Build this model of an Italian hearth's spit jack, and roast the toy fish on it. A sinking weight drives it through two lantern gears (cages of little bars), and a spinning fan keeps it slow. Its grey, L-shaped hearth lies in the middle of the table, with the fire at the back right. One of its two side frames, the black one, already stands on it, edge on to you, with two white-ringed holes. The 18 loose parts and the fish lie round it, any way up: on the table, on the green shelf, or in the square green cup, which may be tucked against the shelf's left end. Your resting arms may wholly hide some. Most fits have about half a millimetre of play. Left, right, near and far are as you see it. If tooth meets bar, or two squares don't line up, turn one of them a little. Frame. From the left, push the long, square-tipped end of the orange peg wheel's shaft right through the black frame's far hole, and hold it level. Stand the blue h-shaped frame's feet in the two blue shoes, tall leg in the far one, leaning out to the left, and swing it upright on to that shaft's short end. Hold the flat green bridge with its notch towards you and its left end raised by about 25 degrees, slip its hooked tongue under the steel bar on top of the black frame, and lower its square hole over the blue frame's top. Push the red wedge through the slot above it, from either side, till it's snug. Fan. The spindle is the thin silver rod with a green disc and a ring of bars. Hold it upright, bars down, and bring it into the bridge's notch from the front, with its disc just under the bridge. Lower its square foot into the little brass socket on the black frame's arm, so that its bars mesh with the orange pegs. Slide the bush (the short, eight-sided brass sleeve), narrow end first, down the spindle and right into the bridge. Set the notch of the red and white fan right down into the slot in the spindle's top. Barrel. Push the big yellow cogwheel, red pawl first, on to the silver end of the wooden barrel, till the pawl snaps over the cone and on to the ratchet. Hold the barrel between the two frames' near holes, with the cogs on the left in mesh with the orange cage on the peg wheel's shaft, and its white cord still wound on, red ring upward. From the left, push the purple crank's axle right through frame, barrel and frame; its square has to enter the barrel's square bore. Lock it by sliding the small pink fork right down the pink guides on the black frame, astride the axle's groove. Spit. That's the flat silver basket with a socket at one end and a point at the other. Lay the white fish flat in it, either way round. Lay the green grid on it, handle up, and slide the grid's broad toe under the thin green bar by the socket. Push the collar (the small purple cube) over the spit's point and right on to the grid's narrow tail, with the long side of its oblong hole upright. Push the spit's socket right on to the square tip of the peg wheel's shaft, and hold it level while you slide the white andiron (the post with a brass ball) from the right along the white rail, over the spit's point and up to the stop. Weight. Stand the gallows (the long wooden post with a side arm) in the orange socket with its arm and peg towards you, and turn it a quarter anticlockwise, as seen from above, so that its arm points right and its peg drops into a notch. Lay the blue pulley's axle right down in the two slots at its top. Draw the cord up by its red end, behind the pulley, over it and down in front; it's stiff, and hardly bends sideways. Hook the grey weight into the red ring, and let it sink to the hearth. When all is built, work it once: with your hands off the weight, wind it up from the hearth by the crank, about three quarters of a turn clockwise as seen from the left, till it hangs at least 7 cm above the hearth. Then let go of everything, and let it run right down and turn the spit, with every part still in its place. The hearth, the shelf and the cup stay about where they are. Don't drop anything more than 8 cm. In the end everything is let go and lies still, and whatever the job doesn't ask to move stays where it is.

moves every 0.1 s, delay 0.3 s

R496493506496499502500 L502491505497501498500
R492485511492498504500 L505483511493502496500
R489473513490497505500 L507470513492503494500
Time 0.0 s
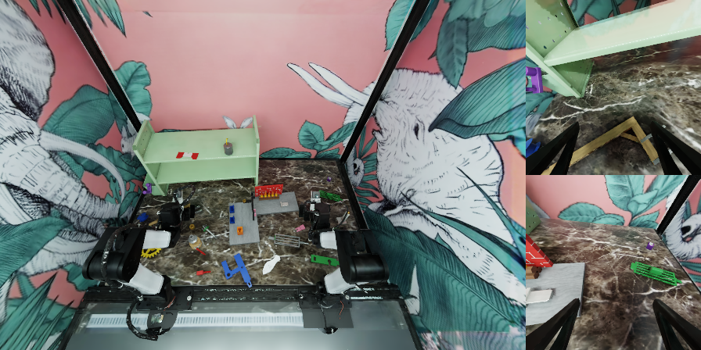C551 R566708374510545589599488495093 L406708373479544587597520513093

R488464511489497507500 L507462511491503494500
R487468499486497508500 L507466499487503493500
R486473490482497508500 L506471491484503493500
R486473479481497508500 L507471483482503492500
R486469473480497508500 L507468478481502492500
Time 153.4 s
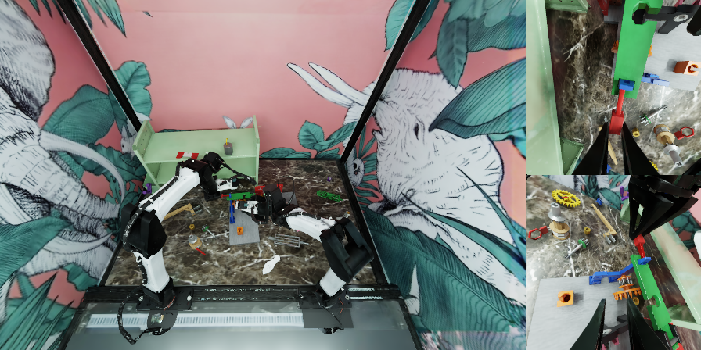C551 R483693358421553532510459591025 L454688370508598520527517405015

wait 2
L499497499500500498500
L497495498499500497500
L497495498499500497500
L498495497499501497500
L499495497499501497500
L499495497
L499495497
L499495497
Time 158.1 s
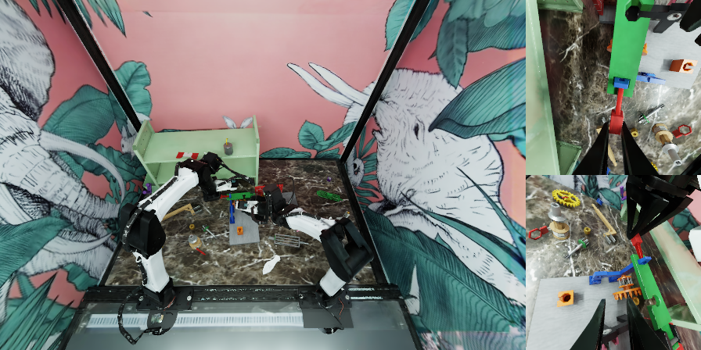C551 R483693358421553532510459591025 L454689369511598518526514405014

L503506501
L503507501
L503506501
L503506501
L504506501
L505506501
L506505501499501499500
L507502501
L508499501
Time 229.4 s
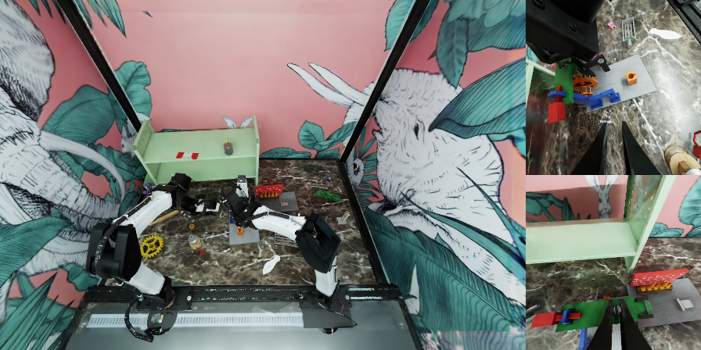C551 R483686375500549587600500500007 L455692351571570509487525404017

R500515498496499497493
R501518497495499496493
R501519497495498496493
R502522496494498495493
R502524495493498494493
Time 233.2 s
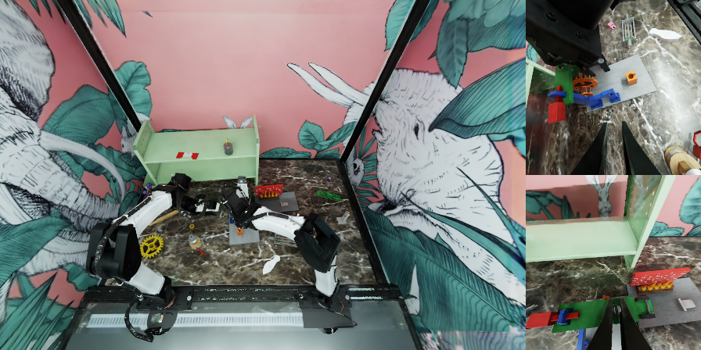C551 R483687375500549587600500500008 L455692351571570509487525404017

hold
hold
hold
hold
hold
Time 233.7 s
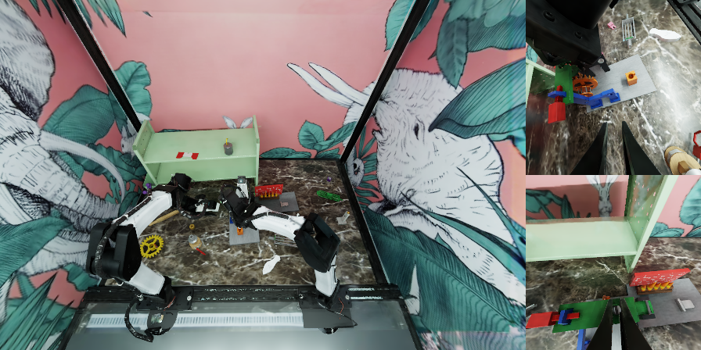C551 R483687375500549587600499500008 L455692351571570509487525404017

hold
R500500501501500501514 L487503501497493501500
R500499501501501501512 L475507501494487503500
R501491495501500502510 L463509499492481505507
R501482489502500503500 L458509497491478506507
R502473478501500503500 L457508494491477507509
R504464468 L457508492490477507505
R511453475 L461509490490479506507
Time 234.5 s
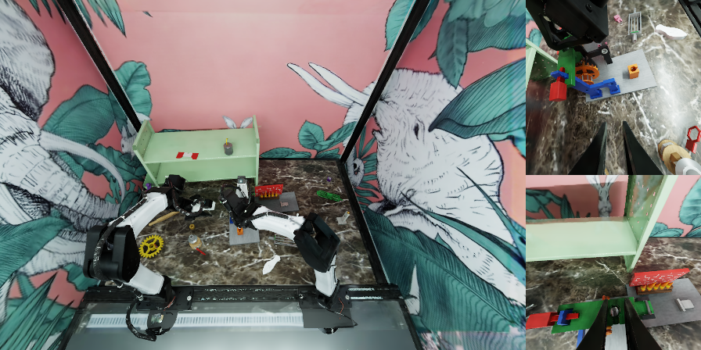C551 R483687375501549587600498500019 L448694352569571514498521402021

R517447486500502502500 L466509490490481505505
R520446496499503501500 L470510489490483505500
R529458504497503500500 L468510487490481505500
R537472509496502499500 L464511485489479505500
R536501508495501498500 L466513484489479505508
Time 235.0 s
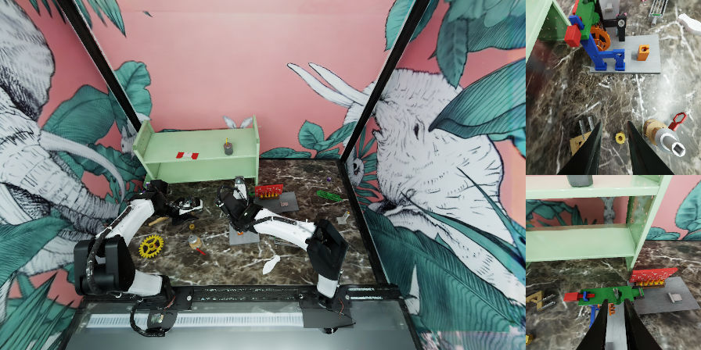C551 R482675368498548587600500502019 L433695350560576524523513404032

R526519505495499498500 L472514486490482505508
R515532500495497499500 L479515488491485504505
R508530499497496500500 L483513491493488504500
R502514500499496503500 L488515495494489504505
R500502501500497504500 L492517498496491504500
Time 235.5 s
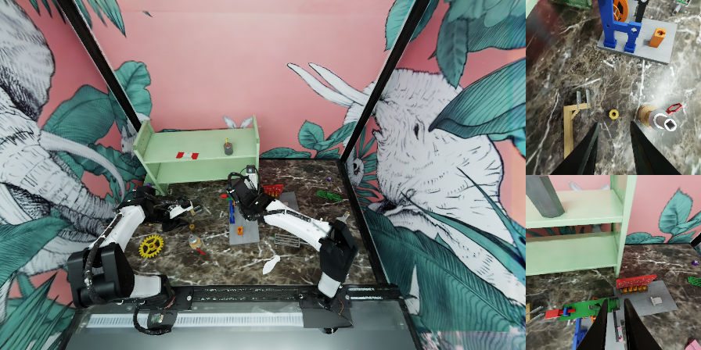C551 R494670372504551586600498496019 L422698346551581529544505410039

R499495501501498505500 L494518500497492503500
R500496499500498504500 L494516502498494503500
R501496499500498503500 L494513504499494503500
R501497498500498503500 L495513504499495503500
R502497498 L496515503498495503500
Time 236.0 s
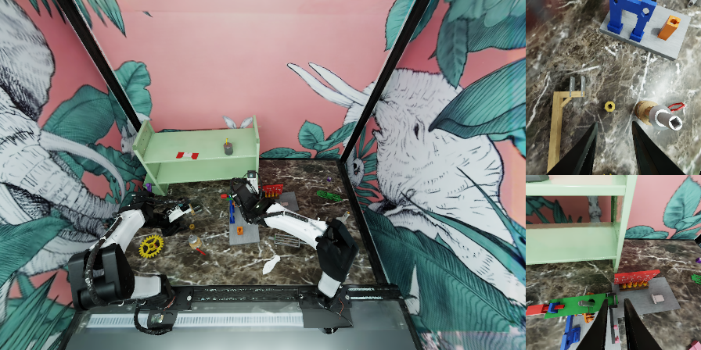C551 R494677372503552585600496498019 L420703343547583529554499416044

R502496498 L496515502498496503500
R501496499 L497514502498496503500
L496511502498497503500
L497509501498498503500
R500502500 L497508501498499502500
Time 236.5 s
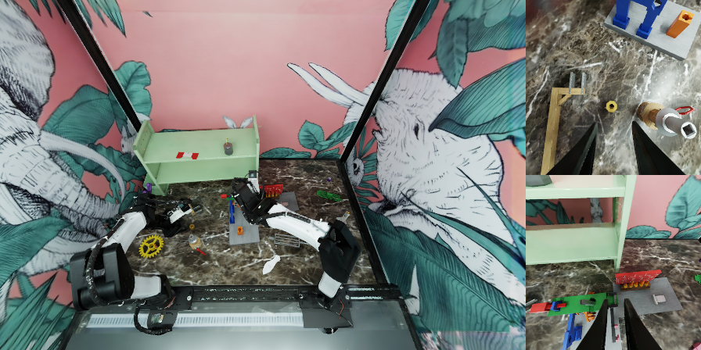C551 R495676372501552585600499500019 L419706344545584531558499418044

L497508500498499502500
L497507500498499502500
L497506499
L498504499
L499503499
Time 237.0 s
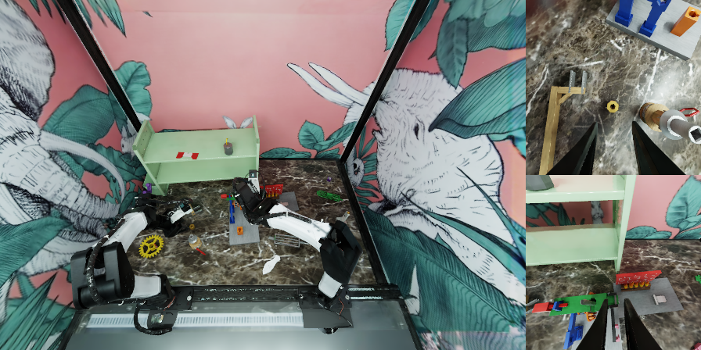C551 R495675372500552585600499500019 L419708344543585531559499419044

L500501500
hold
hold
hold
hold
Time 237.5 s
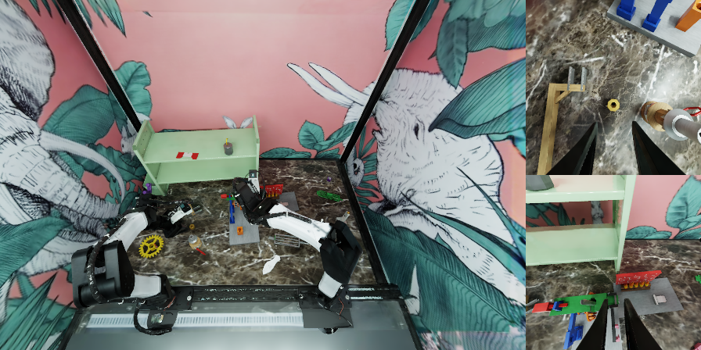C551 R495675372500552585600499500019 L418709344542585530559499419044

L503509503499504501500
L505516506498508502500
L505516507499508502500
L504513508501507502500
L502508511504505502500
L503508510503505502500
L502507508503504501500
L502506506502503501500
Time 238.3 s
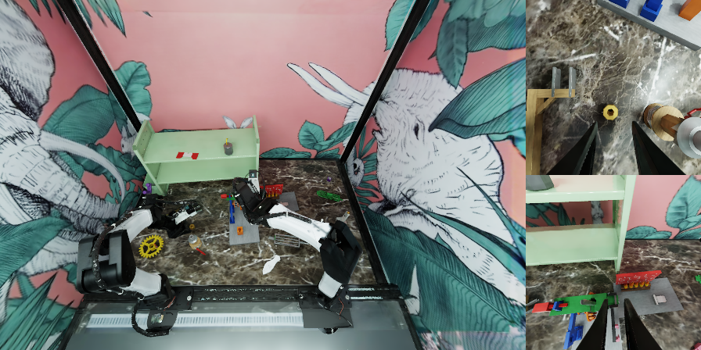C551 R495675372500552585600499500019 L421715345543587524554496416044

L502505506502502501500
L504506504
L504508503
L504508503
L502506502
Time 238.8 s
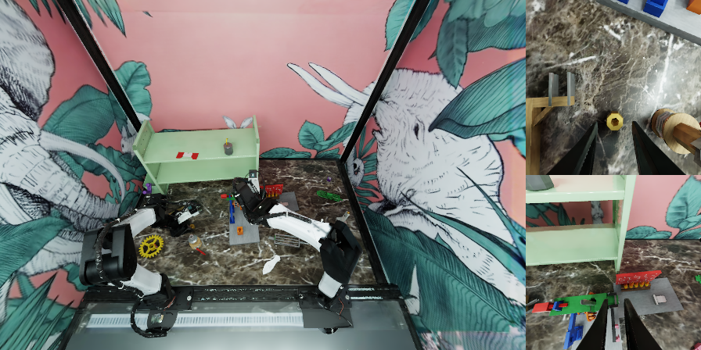C551 R495675372500552585600499500019 L422718347543587524552498414044

L501504502
hold
hold
hold
L500501498
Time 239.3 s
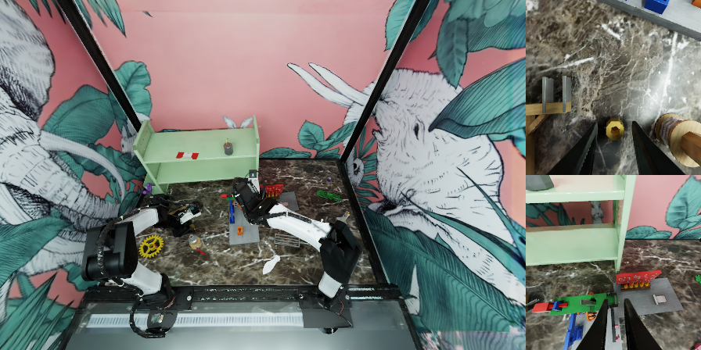C551 R495675372500552585600499500019 L423720348543587524551498414044

hold
hold
L500500500500500500460
L500500500500500500460
L500500500500500500478
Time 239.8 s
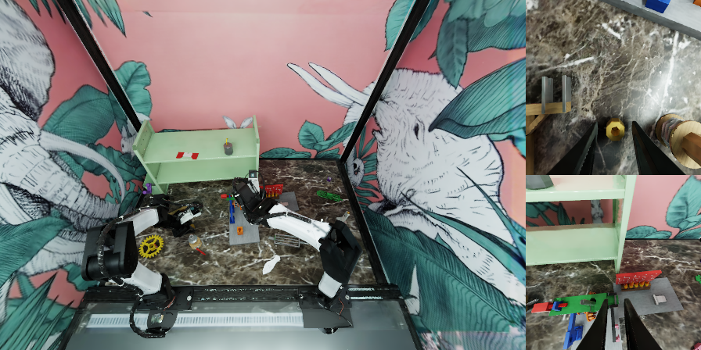C551 R495676372500552585600499500019 L423720348543587524551498414044

L500500500500500500480
L500500500500500500480
L500500500500500500480
L499489500
L499478500
L499466500
L499456503
L499464503
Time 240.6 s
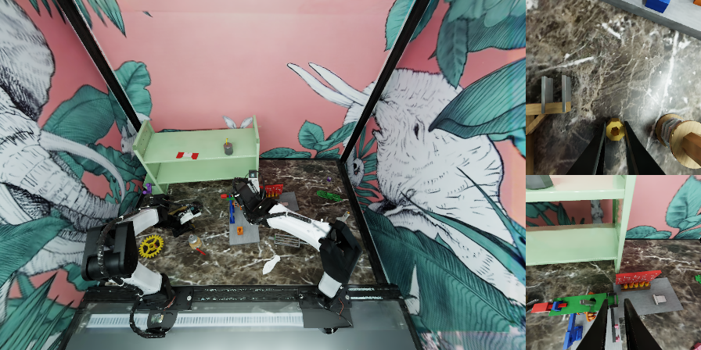C551 R495676372500552585600499500019 L423720348543587523551498414022

L500478500
L500490497
L500493498
L499492501
L499492502
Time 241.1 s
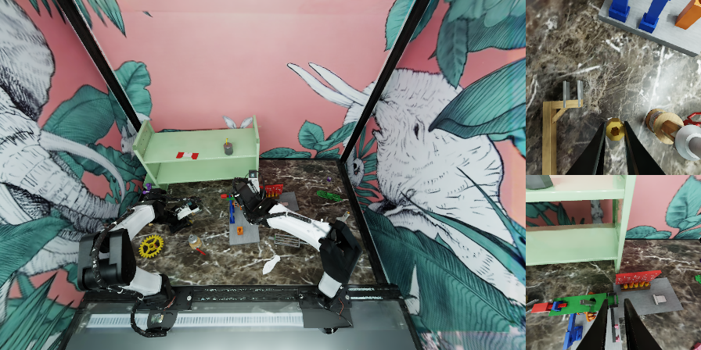C551 R495676372500552585600499500019 L423711348543587524551498414022

L499492503
L500492504503500500490
L500494503
L500497502
hold
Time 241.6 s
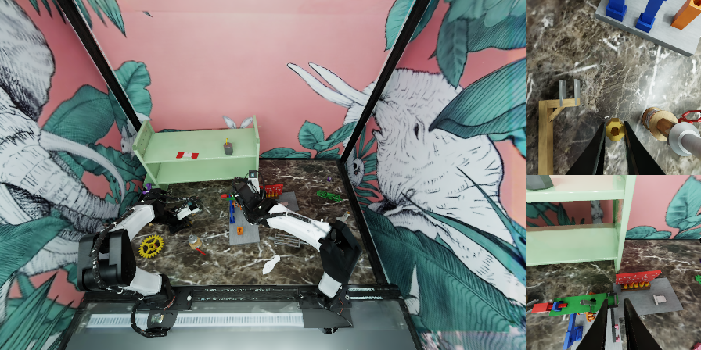C551 R495676372500552585600499500019 L423710347543587523551497414022

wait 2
R498503495500498495500 L507491510500502500490
R495506489500496490500 L513481520500504500490
R494509486500494486500 L516475527500505500490
R493509483500493483500 L518477524498505499490
R496510483500493482500 L519480518495504499490
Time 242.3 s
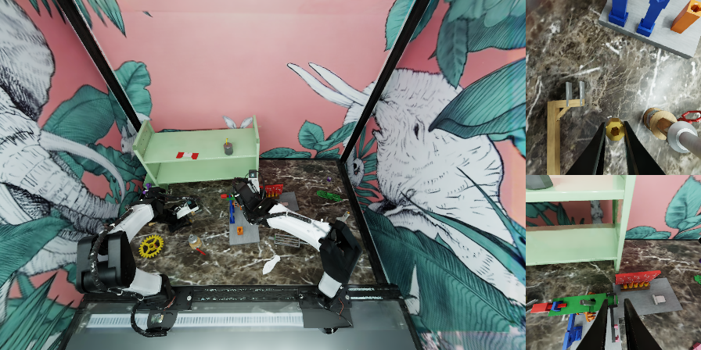C551 R495676372501552585600498500019 L423707350543587525550500413022

R499510484500494481500 L519481515494503499490
R501511484500493481500 L522479515494503500490
R502513483500493480500 L522479514494503500490
R503514482499493480500 L522480513494504500490
R503515482499493479500 L523482512494504501490
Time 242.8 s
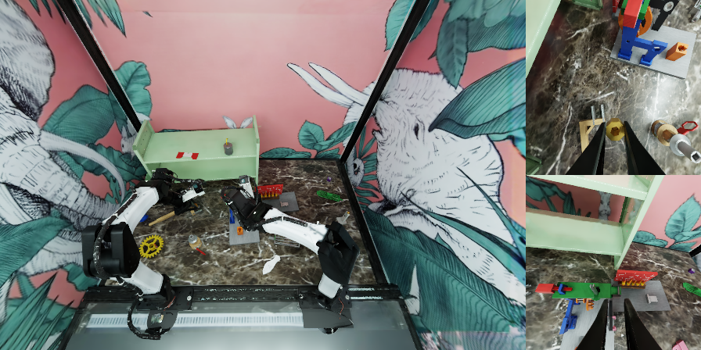C551 R491676367502550586598481509019 L431694362545586525543504410022

R504516482500493479500 L524483512494504501490
R505517482500494479500 L526484511494504501490
R505520482500494479500 L528487510494504501490
R504520483501494480500 L531489509494504502490
R505523483501494480500 L531491508494504502490
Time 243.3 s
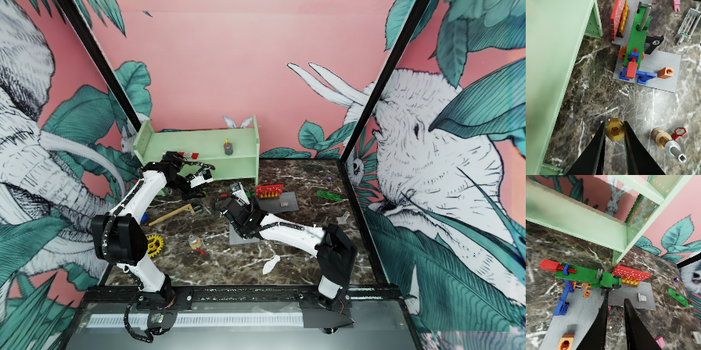C551 R490679360504548587589459518019 L442680371548585521535503406022

R505525483501493480500 L535495506495504502490
R504524484501493481500 L536499504495504502490
R503522485502494482500 L537502503495504502490
R503522486503494482500 L539504501495505502490
R503523485503494482500 L539506499496504502490
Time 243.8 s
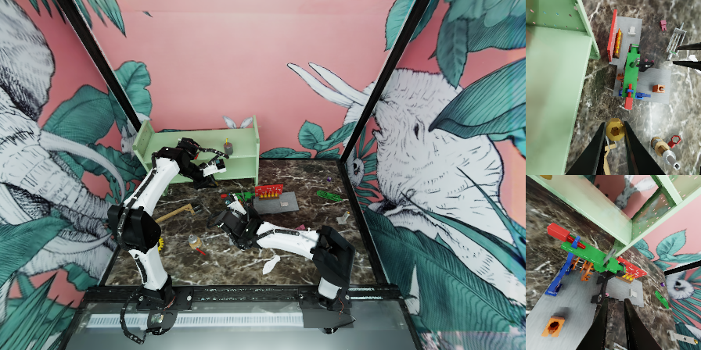C551 R490684354507547588577442525019 L455672375550585516528502404022

R505523486503494483500 L536508497496504502490
R505516490502496487500 L525509498497502503490
R505513492502496489500 L520508499497502503490
R505510493502497490500 L516508499497501503490
R505511491502497490500 L516508499498501502490
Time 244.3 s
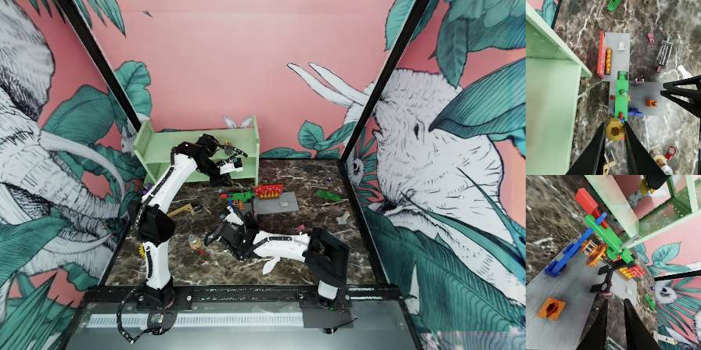C551 R490691349508543590562427530019 L472670375552585510518501402022

R505511492502497491500 L516509498498501502490
R506511493501498492500 L514509498498501502490
R506510494501498493500 L511509501
R506510494501499494500 L509510502
R506510494501499494500 L509510502498500502490
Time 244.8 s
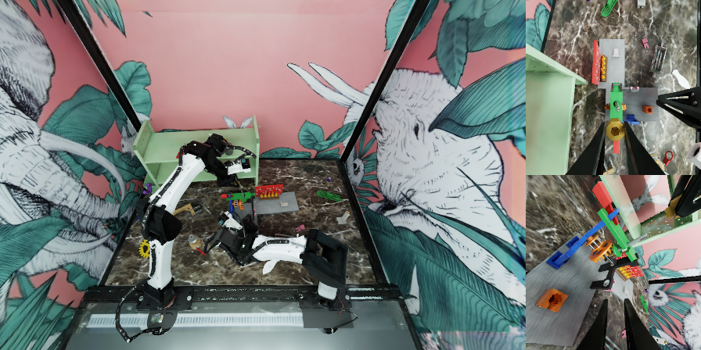C551 R490693347508541591553421531019 L479669373552585508515500401022

R506510494501499493500 L510509502
R506510494501499494500 L510509502499501502490
R507509495501499495500 L506510501
R507508496500499496500 L503511502
R506507497500500496500 L501511504499499503490
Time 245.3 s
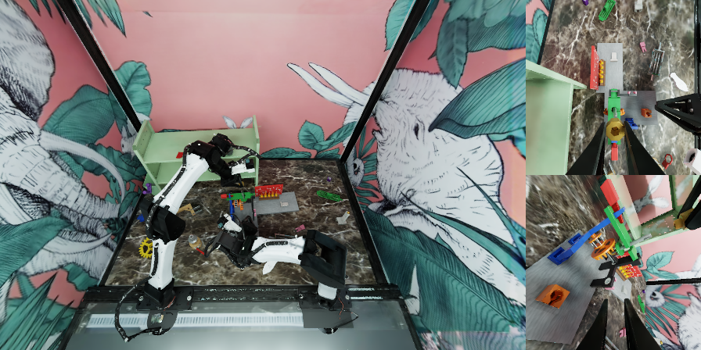C551 R490694346508540591549419531019 L483668372552585507513500401022

R506506497 L501511504
R506506497 L501511504
R506506497 L502511504
R504505498 L502509504
R502502499 L502506503
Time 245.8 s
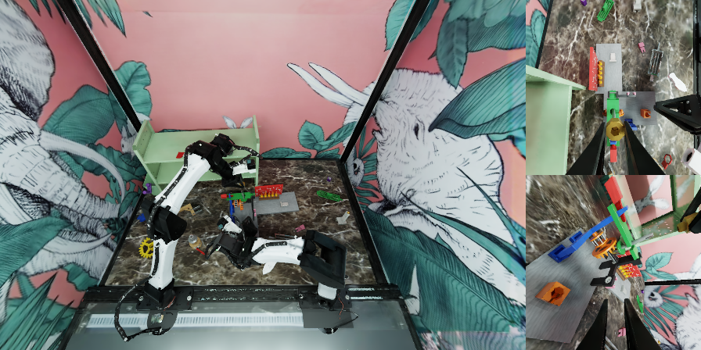C551 R490694346509539592547417531019 L484668372552585506513500401022

L501502502
L500498501
L501498501
L500498501
L500498500
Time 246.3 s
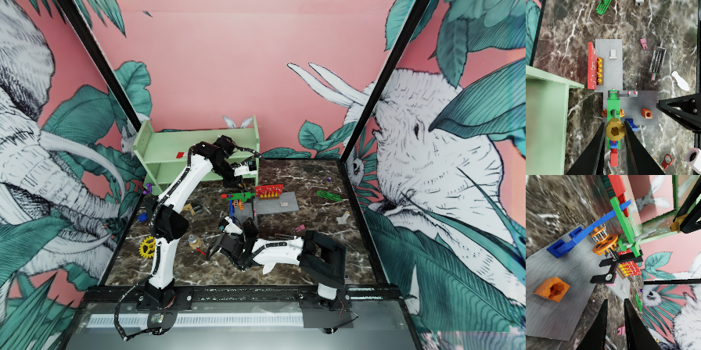C551 R491695345509539592545416531019 L484671373549587505514498401022

hold
hold
hold
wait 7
L500498499
L500498500
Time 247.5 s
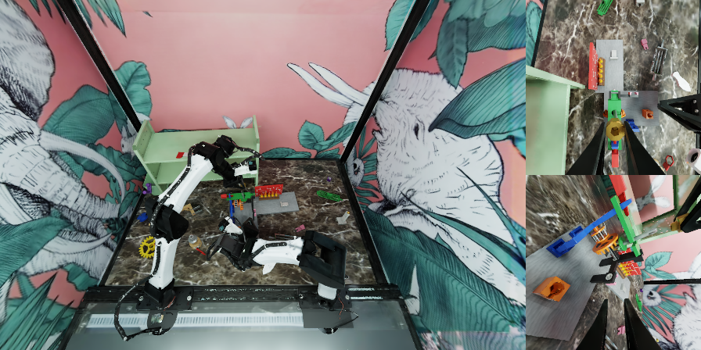C551 R491696345510539592545416531019 L484672373550587506514499401022

L499499500500500498490
L497500500
L497500500501500496490
L499498500502500495490
L499497501503500494490
L499496503503500493490
L499497504503500493490
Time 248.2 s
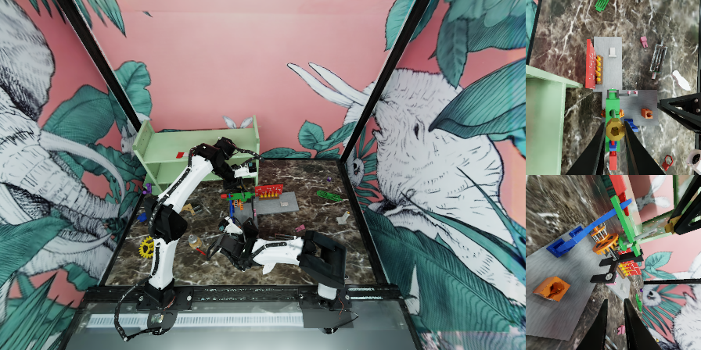C551 R491696345510539592545416531019 L484674372549587504514497401022

L499498504503500492490
L500500503503501492490
L500499502503501492490
L501496504504501493490
L501495504503501495490
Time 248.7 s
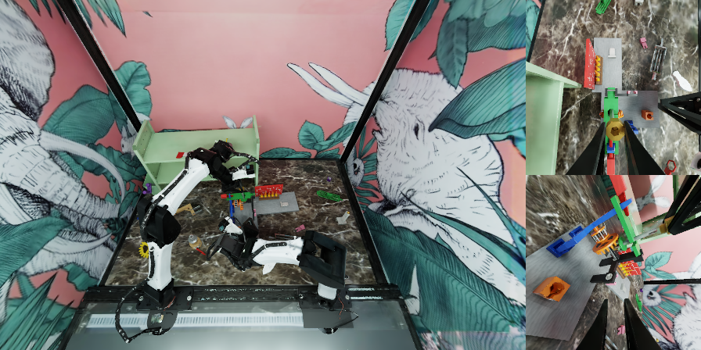C551 R491696345510539592545416531019 L483676371553585506514498401022

L502495504502501496490
L501496503501501496490
L500496503501501497490
L500496502501501497490
L500497502
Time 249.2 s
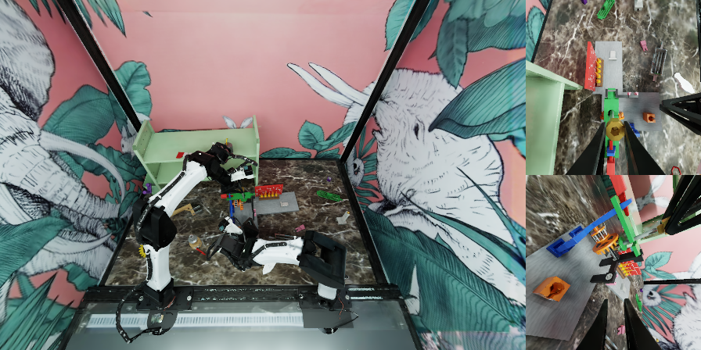C551 R491696345510539592545416531019 L483676371556583508514500401022

L500497501
L501498500
hold
hold
hold
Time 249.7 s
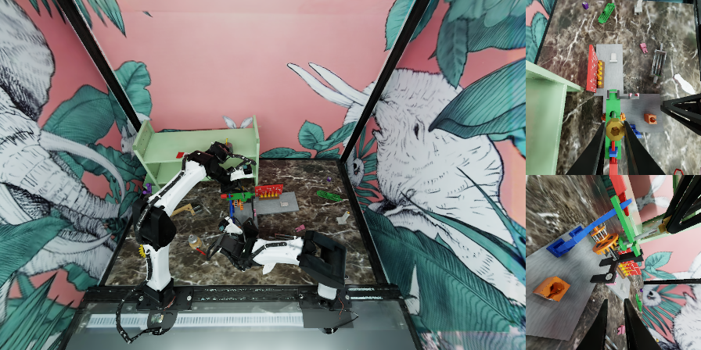C551 R491696345510539592545416531019 L483675372558581508514500401022

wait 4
L499502500
L499502501
L499503501
L500502502
L499502502
L499502502
L499502501
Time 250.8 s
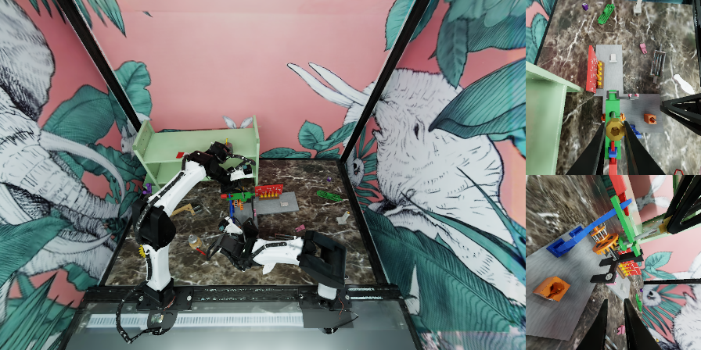C551 R491696345510539592545416531019 L483676372558581508513500401022

L499502501
hold
hold
L500501501
L501502500
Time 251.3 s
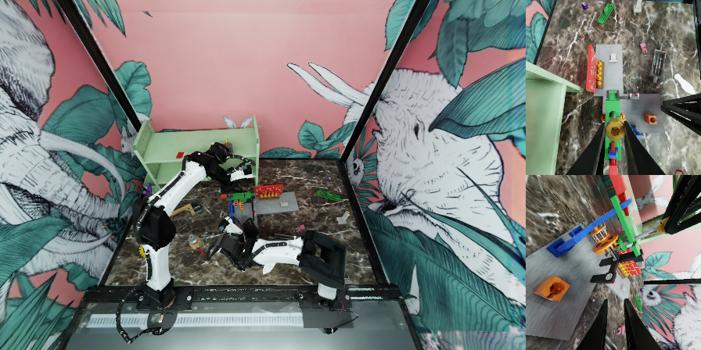C551 R491696345510539592545416531019 L483676372558581508513500401022

L502505499
L502508499
L502509499
L502507499500500501490
L502504499
L501505498
L500508498499500502490
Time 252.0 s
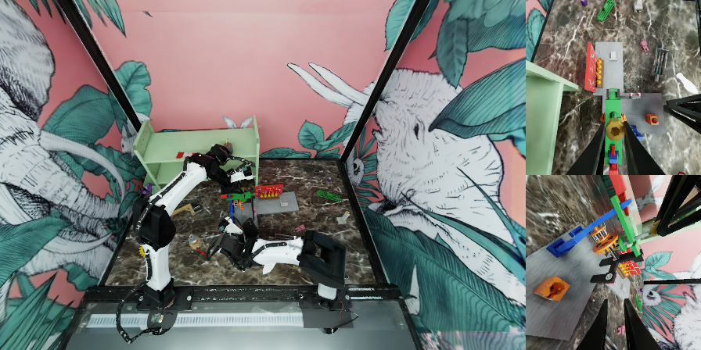C551 R491696345510539592545416531019 L482679372558581508513500401022

L500507498
L500505498
L500505498
L501502499499500501490
L502499499500500500490
